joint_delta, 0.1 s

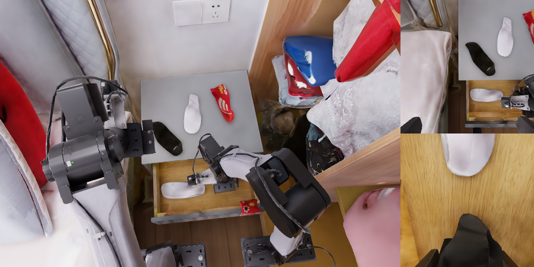R joints 30 106 46 -29 1 -64, 234 -24 -45, 1 0 -100, 100 5 1, 55. L joints 13 76 100 -83 7 12, 276 205 325, 50 1 -86, 0 -100 -1, 92. Camera 44 54 844, 39 -2 -92, -10 -99 -2

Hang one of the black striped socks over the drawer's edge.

R491388576297497495496
